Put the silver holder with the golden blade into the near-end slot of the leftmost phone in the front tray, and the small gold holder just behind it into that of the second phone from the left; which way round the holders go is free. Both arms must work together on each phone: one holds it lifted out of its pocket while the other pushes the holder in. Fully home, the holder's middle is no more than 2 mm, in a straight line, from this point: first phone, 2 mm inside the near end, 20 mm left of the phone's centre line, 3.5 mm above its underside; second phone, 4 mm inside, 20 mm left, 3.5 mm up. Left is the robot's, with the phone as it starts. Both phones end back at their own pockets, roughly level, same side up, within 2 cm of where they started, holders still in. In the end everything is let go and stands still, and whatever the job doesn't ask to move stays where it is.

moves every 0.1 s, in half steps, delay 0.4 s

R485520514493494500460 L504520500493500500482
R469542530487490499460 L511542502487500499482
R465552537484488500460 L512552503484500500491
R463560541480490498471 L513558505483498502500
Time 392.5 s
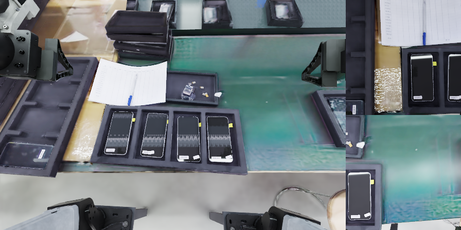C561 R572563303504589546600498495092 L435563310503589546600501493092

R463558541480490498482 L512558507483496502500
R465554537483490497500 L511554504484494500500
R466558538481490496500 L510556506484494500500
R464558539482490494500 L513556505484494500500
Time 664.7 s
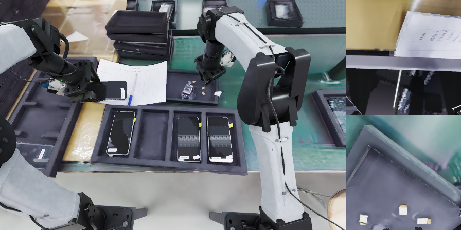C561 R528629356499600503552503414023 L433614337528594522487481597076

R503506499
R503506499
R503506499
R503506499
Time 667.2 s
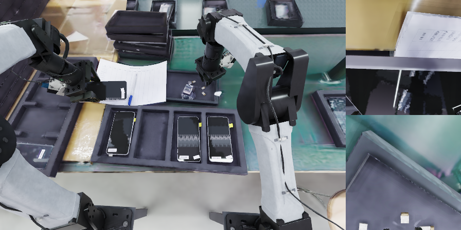C561 R529631357500600503551503414023 L433614337528594522487481597076

R497538494491498499500
R496528495494498499500
R496528495494498499500
R496528495494500499500
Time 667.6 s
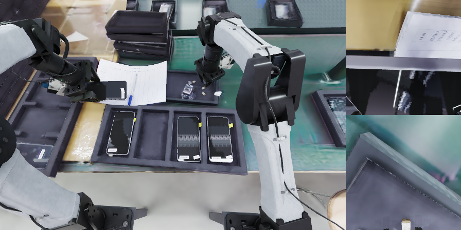C561 R529635357500600502551502414023 L433614337528594522487481597076

R496528495494498499500
R495522497
R495512501
R496508502
R497508501
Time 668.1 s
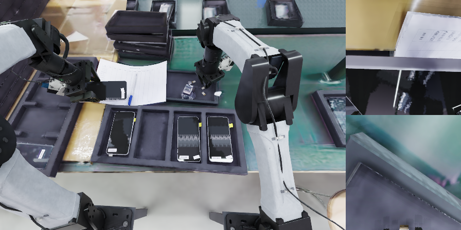C561 R529637356500600500551500414023 L433614337528594522487481597076

R498508499
R501508498
R501506498
R499506497
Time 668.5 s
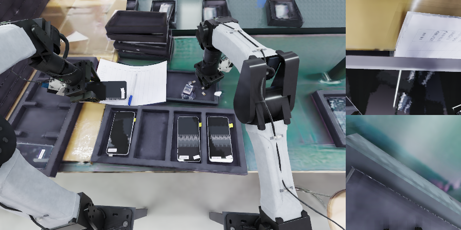C561 R529637357500600500551500414023 L433614337528594522487481597076

R499506497
R501506498497500501484
R501506498497500501484
R499506497497500501494
R499506495
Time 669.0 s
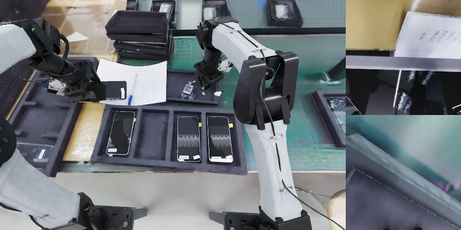C561 R529637357500600500551500414023 L433614337528594522487481597076

R500506496
R500506496
R500506496497500501493
R499506495497500501493
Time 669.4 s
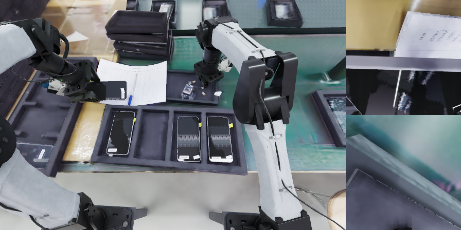C561 R529637357500600500552500414007 L433614337528594522487481597076

R499506495497500501494
R499506495
R500506496
R500506496
R500506496
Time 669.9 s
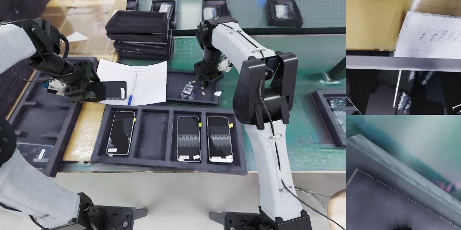C561 R529637357500600500552500414007 L433614337528594522487481597076

R499506495
R499506495
R500506496
R500506496
R500506496
R499506495
R499498497500500500494
R499490502
R502482501502500501494 L530502496501502498490
R500474504 L560504493500502496490
R500470504506500501494 L567506488
R495440501507500500494 L579498483498500492490
R493412496507500500494 L578490485502496492490
R492396502512500500494 L574488488502496492490
R478390499520500502494 L583490484501496491490
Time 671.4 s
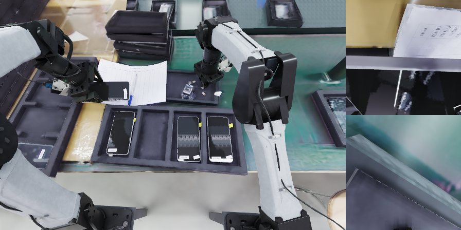C561 R529637357501600500552499414007 L438616336529594520489482598076

R467390485522500501494 L588492484499494490490
R466388475521502503494 L577492482499494490490
R458378469527504506494 L577492482499494490490
R455382458530504508494 L576492484499494490490
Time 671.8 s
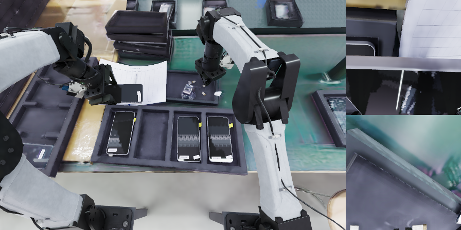C561 R529630355502600498552497414007 L449616335531593520490482598076

R457394450528506507494 L576492484499496490490
R451400441527506509494 L577494482499496490490
R451408441527506509494 L576494481499494490490
R455416442525506510494 L571492481499494490490
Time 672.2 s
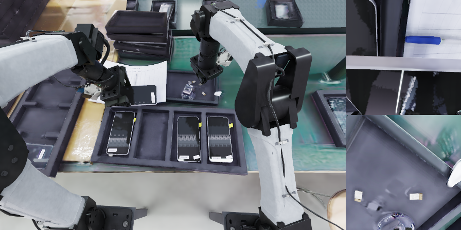C561 R523622350501600504553503415007 L462617334534592519489483598076

R469426457521506508494 L551490483500494493490
R477434464518508508494 L529488487499494495490
R482440467517508507494 L512488491500494496490
R481442466517506507494 L508488493
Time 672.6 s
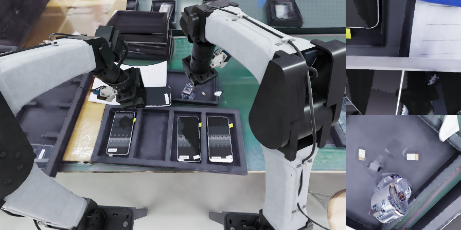C561 R514615341498599513553513416007 L474618332537591518489484598076

R479440469517504507494 L508488493
R483440474517504507494 L508488493
R487444479517504507494 L507488492
R489446480515504506494 L507490492
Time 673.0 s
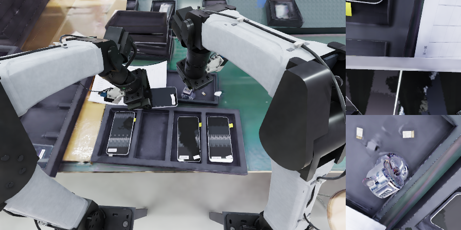C561 R511613336497599517552516416007 L476618332537591518487486598076

R489446480515504506494 L506492494
R489446480515504506494 L504498498
R492446482515504506494
R496446486515504506494
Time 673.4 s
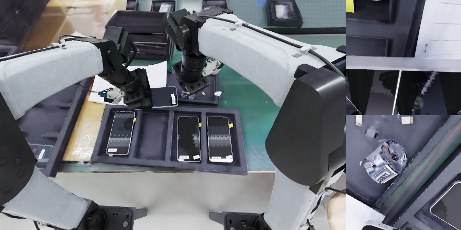C561 R508612333496598519551518416007 L477617331538591519486485598076

R499448490513504505494
R500448493513502505494
R500450493513502505494
R500450493512502507494
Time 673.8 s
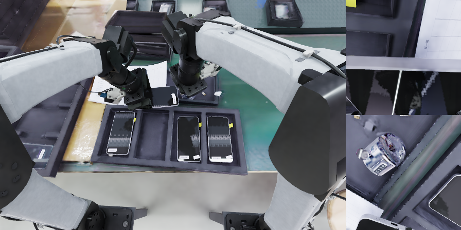C561 R506611332496598520551520416007 L477617331538590520486485598076

R500450493512502507494
R499454495510502506494
R498466496507502504494
R499484497
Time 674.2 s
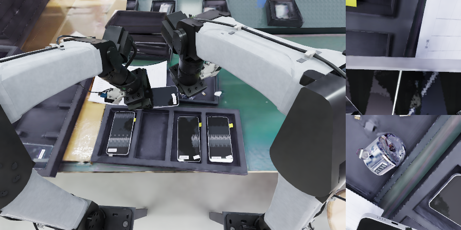C561 R507611331496598521550520416007 L477617331538590519486485598076

R501496498
hold
hold
hold
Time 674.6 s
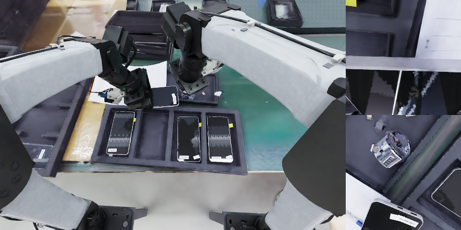C561 R506605331493596526549526417007 L477617331538590520486485598076

hold
hold
hold
R505518503496498495494
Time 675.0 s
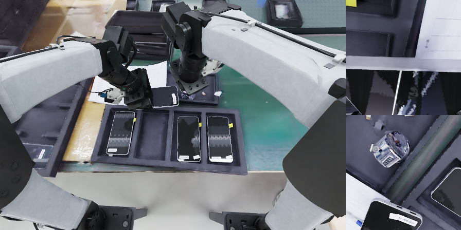C561 R506605331494597525549525416007 L477617331538590520486485598076

R510534503492498493494
R511542504491498492494
R510554506486498492494
R510562503484496491494
R505562503486496492494
R505550503488496493494
R505546503490498494494
